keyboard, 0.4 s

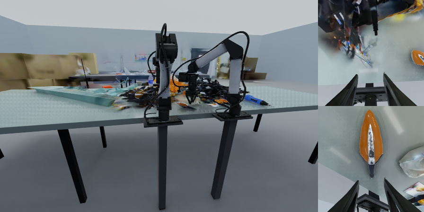R 243 256 859, 3 100 -2, 57 0 82, 51. L 4 204 872, -2 99 15, 100 0 9, 52. Camera 316, 0 32 95, 100 0 0

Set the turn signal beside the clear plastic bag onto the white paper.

R> a3 f30 w2 q2 j1 L> r1
